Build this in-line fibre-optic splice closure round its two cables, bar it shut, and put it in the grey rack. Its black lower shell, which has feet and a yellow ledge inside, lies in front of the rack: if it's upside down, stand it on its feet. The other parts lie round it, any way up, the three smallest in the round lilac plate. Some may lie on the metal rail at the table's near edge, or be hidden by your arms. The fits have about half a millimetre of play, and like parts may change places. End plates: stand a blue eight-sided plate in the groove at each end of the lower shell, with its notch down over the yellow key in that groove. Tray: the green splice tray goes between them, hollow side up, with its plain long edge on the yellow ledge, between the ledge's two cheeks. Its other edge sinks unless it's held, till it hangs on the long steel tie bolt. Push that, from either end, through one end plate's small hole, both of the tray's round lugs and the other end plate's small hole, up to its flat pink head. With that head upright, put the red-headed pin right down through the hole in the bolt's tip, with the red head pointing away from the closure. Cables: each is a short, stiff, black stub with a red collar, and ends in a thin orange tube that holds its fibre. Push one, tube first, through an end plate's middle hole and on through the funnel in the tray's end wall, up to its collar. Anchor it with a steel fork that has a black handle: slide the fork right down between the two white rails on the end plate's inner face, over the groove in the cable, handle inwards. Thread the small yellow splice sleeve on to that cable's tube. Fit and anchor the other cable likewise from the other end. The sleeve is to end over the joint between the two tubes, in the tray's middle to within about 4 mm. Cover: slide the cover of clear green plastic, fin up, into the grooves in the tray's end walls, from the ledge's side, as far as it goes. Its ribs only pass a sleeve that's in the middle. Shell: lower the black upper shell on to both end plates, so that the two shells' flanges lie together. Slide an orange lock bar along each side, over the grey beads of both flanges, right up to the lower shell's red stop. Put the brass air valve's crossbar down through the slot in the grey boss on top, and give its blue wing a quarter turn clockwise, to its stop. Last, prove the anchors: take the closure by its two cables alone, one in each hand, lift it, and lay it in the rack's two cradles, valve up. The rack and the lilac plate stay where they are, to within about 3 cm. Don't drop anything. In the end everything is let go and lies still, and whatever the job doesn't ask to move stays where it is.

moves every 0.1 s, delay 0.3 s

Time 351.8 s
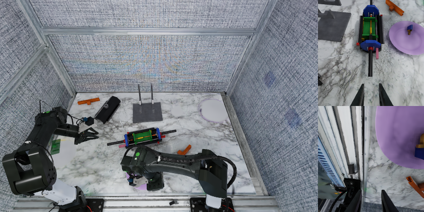C550 R505703297531595495490509599031 L423684353573566519526499403021

R511526492507491499500
R503527503506497499500
R501525509506499499500
R501518511505501498500
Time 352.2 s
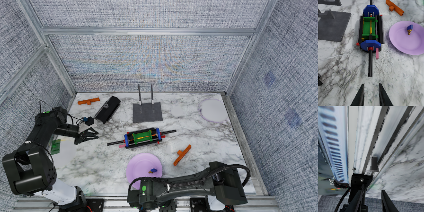C550 R515706283536593506474504596031 L423684353573566519526499403021

R502514511505501497500
R504510511505500496500
R506509511505500495500
R507508511505500495500
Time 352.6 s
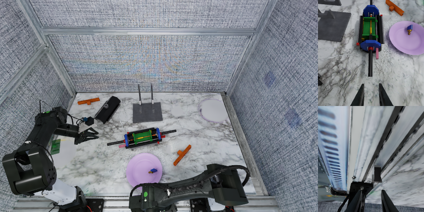C550 R515712281532594508471502596031 L423684353573566519526499403021

R508508511505500494500
R508508511505500494500
R508508511505500494500
R508508511505500494500
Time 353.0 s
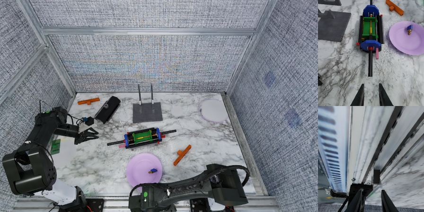C550 R514712281531595508471502596031 L423684353573566519526499403021

R508508511505500494500
R507507510504501495500
R505503508503501497500
R502501505
R501500504
R501500503
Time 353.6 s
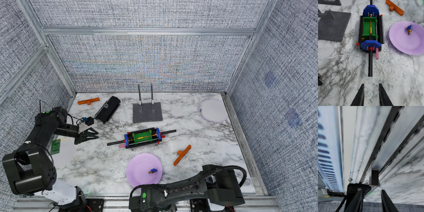C550 R516714283535593511470500595031 L423684353573566519526499403021

R501500503
R501500502
R501500502
R501500502
R501500502
R501500502
R501500502
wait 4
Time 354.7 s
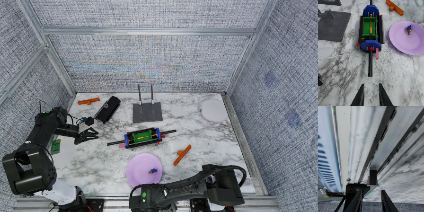C550 R516714284536593512470499595031 L423684353573566519526499403021

hold
R501505500
R501511500499501500500
R501516500
R498519500498501501500
R496518499
R494518499
